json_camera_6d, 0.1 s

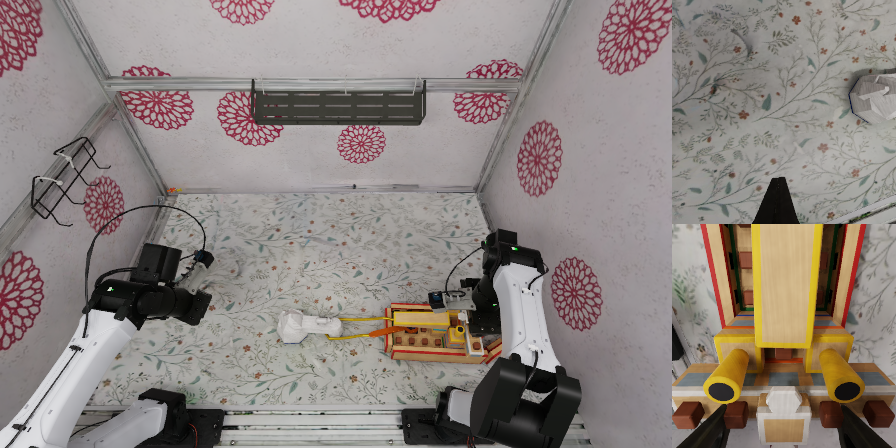R 315 213 780, 2 61 79, 6 -79 61, 77. L -304 183 778, 17 26 95, 92 29 -25, 0. Camera 890, -1 -63 -77
{"right": {"position": [0.315, 0.213, 0.780], "rotation": [-0.998, -0.033, 0.055, 0.060, -0.788, 0.612], "gripper": 0.077}, "left": {"position": [-0.304, 0.183, 0.778], "rotation": [0.337, -0.923, 0.187, 0.925, 0.288, -0.248], "gripper": 0.000}}

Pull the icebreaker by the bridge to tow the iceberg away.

{"right": {"position": [0.313, 0.218, 0.776], "rotation": [-0.998, -0.021, 0.053, 0.050, -0.778, 0.626], "gripper": 0.036}, "left": {"position": [-0.304, 0.183, 0.778], "rotation": [0.337, -0.923, 0.186, 0.925, 0.288, -0.248], "gripper": 0.000}}
